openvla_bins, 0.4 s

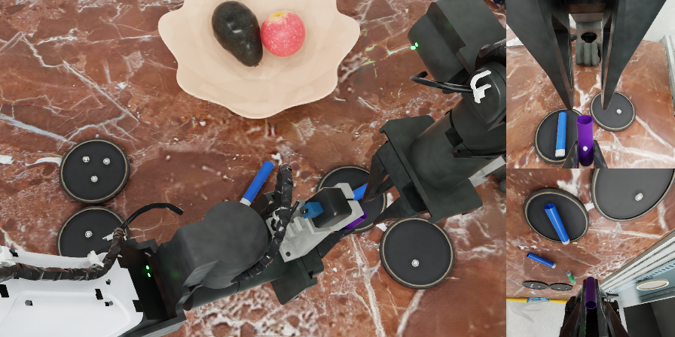R 129 39 619, -43 50 75, 38 85 -35, 24. L 94 64 649, 85 -21 49, 40 86 -33, 13. Camera 718, -1 -35 -94

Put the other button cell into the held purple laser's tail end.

157 151 152 154 171 100 65 128 128 128 128 128 128 19
